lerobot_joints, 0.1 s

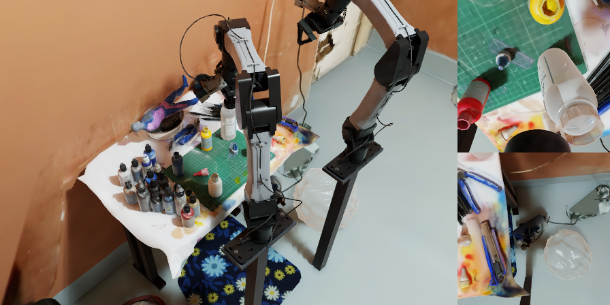R joints -13 77 97 -85 -6 -11, 269 -255 302, 44 0 -90, 0 -100 0, 92. L joints -29 105 105 -86 0 -101, 305 38 192, 6 -3 -100, 95 -31 7, 39. Camera -404 688 1018, 50 -45 -74, -67 -74 0
{"right_j1.pos": -12.8, "right_j2.pos": 76.8, "right_j3.pos": 97.4, "right_j4.pos": -85.0, "right_j5.pos": -5.6, "right_j6.pos": -11.5, "right_grip.pos": 100, "left_j1.pos": -29.2, "left_j2.pos": 105.1, "left_j3.pos": 104.7, "left_j4.pos": -85.7, "left_j5.pos": -0.3, "left_j6.pos": -101.1, "left_grip.pos": 42}

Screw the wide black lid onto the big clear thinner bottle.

{"right_j1.pos": -12.8, "right_j2.pos": 76.8, "right_j3.pos": 97.4, "right_j4.pos": -85.0, "right_j5.pos": -5.6, "right_j6.pos": -11.5, "right_grip.pos": 100, "left_j1.pos": -29.9, "left_j2.pos": 114.7, "left_j3.pos": 121.5, "left_j4.pos": -90.3, "left_j5.pos": -0.1, "left_j6.pos": -111.6, "left_grip.pos": 29}
